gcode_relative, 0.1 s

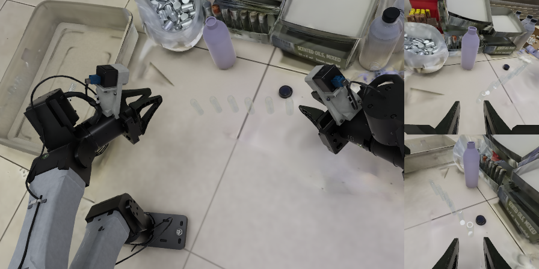R 242 -32 115, 58 69 -44, 76 -65 -1, 33. L 249 270 139, 72 -57 -41, -56 -81 14, 33. Camera -8 -12 696, 30 28 -91, 10 -96 -26

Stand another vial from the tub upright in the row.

T1 G91 G1 X-14.0 Y-21.3 Z5.3 A-1.3 B0.9 C1.3 S32.8
T2 G91 G1 X0.5 Y29.4 Z0.6 A3.0 B6.7 C5.5 S33.2
